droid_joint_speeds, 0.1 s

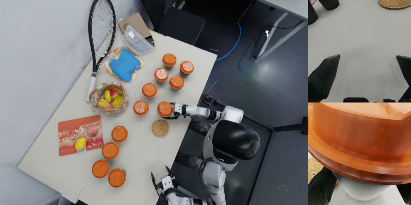R joints 1 -6 9 -27 4 21 12, 299 -72 57, 90 38 -19, 39 -92 0, 68. L joints 27 41 33 -14 -21 -2 -59, 189 243 45, 68 -54 -50, -69 -70 -18, 82. Camera 277 126 955, 11 -24 -96, -91 -41 0

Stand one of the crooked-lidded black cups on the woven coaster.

[-0.12, -0.06, 0.18, 0.08, -0.03, -0.01, 0.19, 0.29, -0.01, -0.12, -0.15, -0.17, 0.00, 0.06, 0.13, 0.00]
